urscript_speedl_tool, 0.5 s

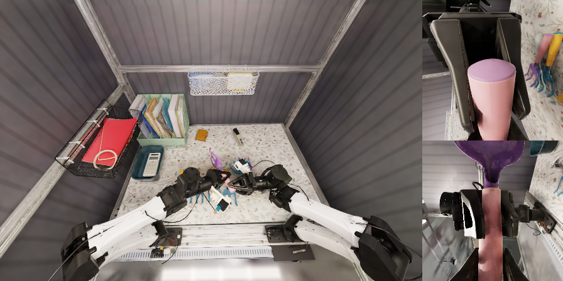R 75 547 202, -99 -3 -10, -3 100 0, 24. L 63 547 245, 88 23 41, -22 97 -6, 21. Camera 796, -1 78 63, 100 1 0

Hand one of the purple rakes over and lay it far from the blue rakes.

speedl(in_tool([0.001, -0.001, -0.001, 0.00, 0.00, -0.01]), a=5) # right
rq_move(103) # right
speedl(in_tool([0.001, 0.002, 0.001, 0.00, 0.00, -0.01]), a=5) # left
rq_move(245) # left
